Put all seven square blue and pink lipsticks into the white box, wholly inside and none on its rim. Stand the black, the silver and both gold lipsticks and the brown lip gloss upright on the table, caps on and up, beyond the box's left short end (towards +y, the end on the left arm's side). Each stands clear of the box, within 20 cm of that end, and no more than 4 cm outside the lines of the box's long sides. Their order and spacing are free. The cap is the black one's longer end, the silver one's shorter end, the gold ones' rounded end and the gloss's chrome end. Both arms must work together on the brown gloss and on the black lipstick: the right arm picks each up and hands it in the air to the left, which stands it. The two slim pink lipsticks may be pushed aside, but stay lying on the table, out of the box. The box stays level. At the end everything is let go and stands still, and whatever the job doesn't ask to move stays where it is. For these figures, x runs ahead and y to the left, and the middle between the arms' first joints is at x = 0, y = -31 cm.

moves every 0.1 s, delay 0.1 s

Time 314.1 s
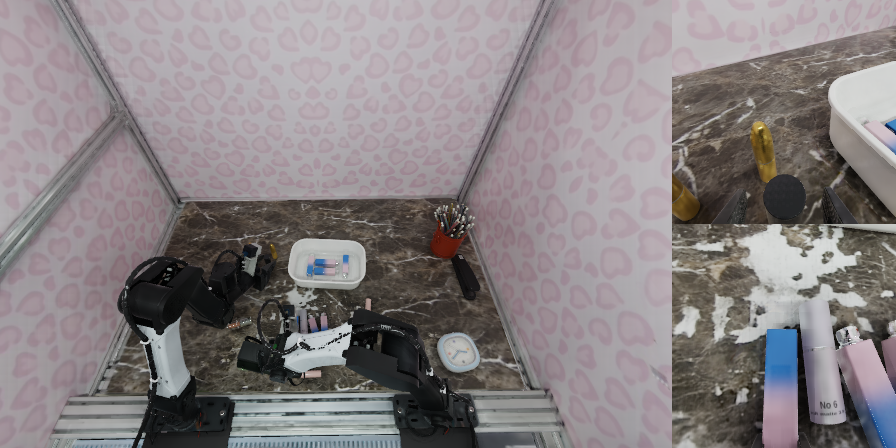C551 R472719321497583556600500505018 L449708382547525585588499452047

R500449512501488503490 L489481481
R502443523501483504490 L482481478495498501500
R506443531500478502490 L476481474490496502500
R510451536500476500490 L470482474488494502500
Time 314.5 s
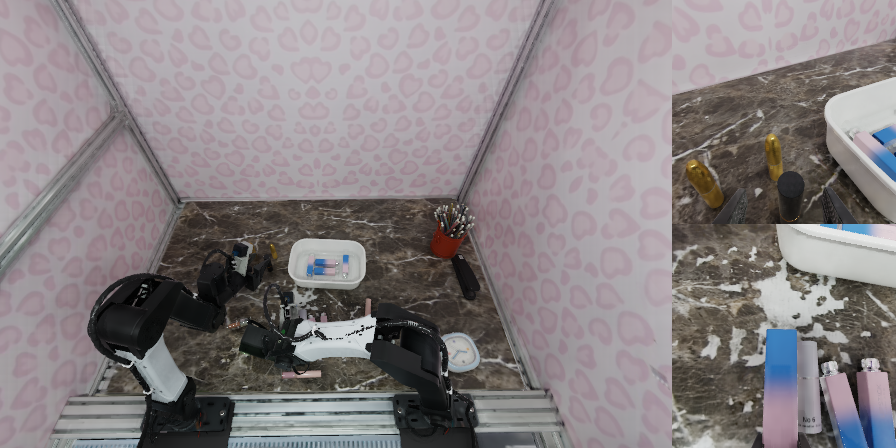C551 R473707326491583556599501515018 L444698377545523586589500454047

R508458536501475500490 L470488477486494502500
R504466529501474501490 L473505479482494502500
R502470528501473501490 L474512479479494502500
R501469529501473502490 L475506481481494502500
